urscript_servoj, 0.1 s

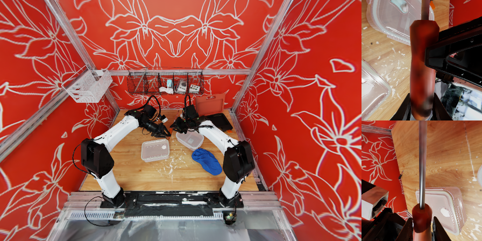R joints 29 103 86 -31 -33 57, 376 0 199, 25 74 -62, -15 -60 -78, 25. L joints -22 107 96 -63 47 -17, 318 30 195, -13 -75 -65, -17 -63 76, 28. Camera -61 -56 790, 65 0 -76, 0 -100 -1
servoj([0.5069, 1.7921, 1.5064, -0.5486, -0.5796, 0.9884]) # right
rq_move(189) # right
servoj([-0.3909, 1.8706, 1.6721, -1.0989, 0.8235, -0.2918]) # left
rq_move(182) # left

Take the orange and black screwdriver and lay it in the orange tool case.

servoj([0.5130, 1.7884, 1.4993, -0.5402, -0.5765, 0.9948]) # right
rq_move(214) # right
servoj([-0.3957, 1.8684, 1.6694, -1.0941, 0.8286, -0.2934]) # left
rq_move(201) # left
